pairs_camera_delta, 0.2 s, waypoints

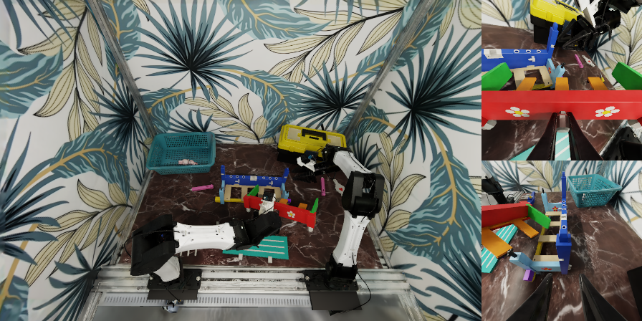R 260 69 922, -87 27 40, 5 -78 63, 41. L 137 208 771, 53 -20 83, 85 13 -51, 17. Camera 893, 2 -63 -78

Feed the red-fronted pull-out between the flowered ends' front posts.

R: rotation rx=+0.2 ry=+0.0 rz=-0.1 grip=-1 | L: position x=-23 y=+15 z=+8 rotation rx=+4.3 ry=-10.4 rz=-8.1 grip=-17
